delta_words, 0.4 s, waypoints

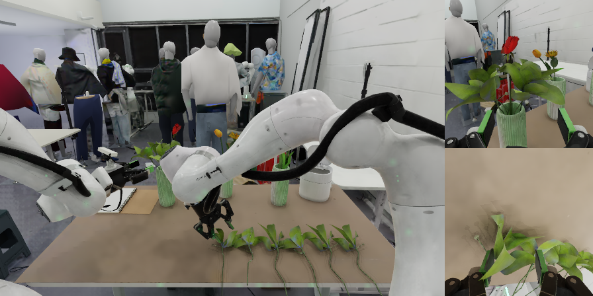R 0 550 691, 48 88 4, 72 -42 55, 57. L -294 365 858, 60 -6 80, 80 0 -60, 82. Camera 606, 0 33 94, 100 1 0

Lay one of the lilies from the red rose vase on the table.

R left 30 up 32 away 8 tipaway 6 ccw 2 tipleft 8 open 26 L right 0 open 1
